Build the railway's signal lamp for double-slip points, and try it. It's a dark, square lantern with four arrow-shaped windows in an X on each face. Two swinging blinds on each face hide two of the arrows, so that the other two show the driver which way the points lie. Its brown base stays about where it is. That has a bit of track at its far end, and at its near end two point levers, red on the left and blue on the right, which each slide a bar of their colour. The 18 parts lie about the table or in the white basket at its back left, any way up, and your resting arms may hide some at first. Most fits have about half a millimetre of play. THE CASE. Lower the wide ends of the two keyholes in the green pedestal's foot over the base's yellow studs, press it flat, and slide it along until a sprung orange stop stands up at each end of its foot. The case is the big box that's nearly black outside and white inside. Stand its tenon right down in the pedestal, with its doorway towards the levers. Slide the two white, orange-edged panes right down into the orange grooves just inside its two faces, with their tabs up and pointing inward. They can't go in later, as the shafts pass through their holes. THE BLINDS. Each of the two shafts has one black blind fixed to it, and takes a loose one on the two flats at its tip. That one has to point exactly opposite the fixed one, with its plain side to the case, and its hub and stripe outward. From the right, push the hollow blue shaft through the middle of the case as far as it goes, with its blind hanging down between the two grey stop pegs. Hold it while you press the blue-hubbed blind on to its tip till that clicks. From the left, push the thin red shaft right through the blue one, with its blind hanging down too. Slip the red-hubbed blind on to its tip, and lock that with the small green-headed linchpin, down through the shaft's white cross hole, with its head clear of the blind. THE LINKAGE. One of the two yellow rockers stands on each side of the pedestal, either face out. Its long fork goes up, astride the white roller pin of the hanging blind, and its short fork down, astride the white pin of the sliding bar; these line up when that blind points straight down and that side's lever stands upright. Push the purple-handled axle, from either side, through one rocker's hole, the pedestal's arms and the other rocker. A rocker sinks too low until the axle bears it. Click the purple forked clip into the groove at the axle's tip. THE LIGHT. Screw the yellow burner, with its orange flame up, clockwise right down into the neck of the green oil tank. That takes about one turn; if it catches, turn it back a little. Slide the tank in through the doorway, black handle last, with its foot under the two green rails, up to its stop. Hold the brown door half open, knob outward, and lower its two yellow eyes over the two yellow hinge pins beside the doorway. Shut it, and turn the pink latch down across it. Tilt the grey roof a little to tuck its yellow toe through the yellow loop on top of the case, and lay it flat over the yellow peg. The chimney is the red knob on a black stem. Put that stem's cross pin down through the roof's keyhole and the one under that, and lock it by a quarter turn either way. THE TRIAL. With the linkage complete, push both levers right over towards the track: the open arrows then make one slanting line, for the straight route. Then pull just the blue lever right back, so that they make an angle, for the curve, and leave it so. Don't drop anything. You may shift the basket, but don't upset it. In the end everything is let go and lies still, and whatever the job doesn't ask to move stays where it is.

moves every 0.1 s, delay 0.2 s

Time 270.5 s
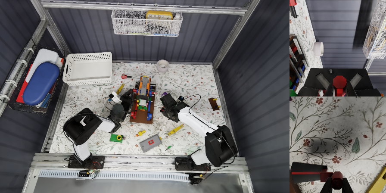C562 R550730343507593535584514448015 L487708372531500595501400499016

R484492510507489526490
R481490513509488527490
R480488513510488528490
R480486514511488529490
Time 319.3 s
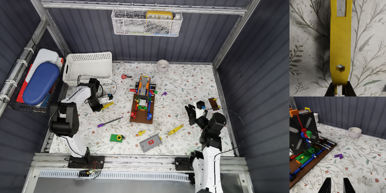C562 R565697341454525585588501548019 L431742353500600496549497413015

L498496504505501500500
L498497504504500500490
L498499503504500500490
L498497504504500500504
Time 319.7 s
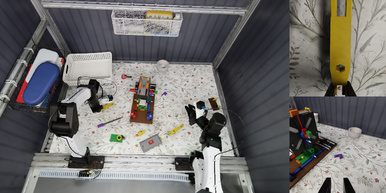C562 R565697341454525585588501548019 L430744352500600497549497413015

L498495504504500500500
L499493505503500500500
L499492505503501500490
L499491504
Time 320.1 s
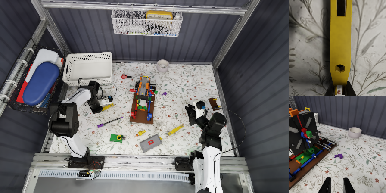C562 R565697341454525585588501548019 L430745352500600498549498413015

L499491504503500500504
L499492503
L499492503
L500493503502500500490
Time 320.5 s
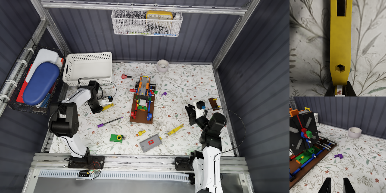C562 R565697341454525585588501548019 L430745353500600499548499412015

L500495502
L500497501500500500504
L500498501
L500498501
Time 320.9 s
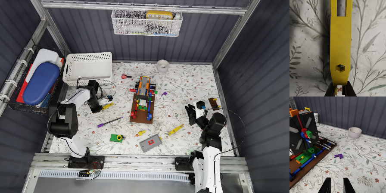C562 R565697341454525585588501548019 L430744353500600500548500413015

L500499501500500500490
hold
L500500500500500500504
hold
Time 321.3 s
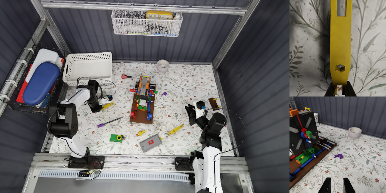C562 R565697341454525585588501548019 L430743353500600500548500413015

L501503500
L501505499502501501490
L501507499
L501509498503501502504
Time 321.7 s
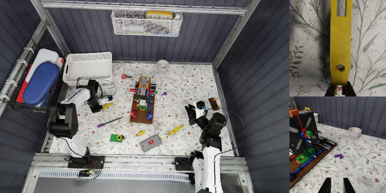C562 R565697341454525585588501548019 L430743353500600500548500413015

L501511498503501502500
L501512498503501503500
L501509499502500502490
L501506500
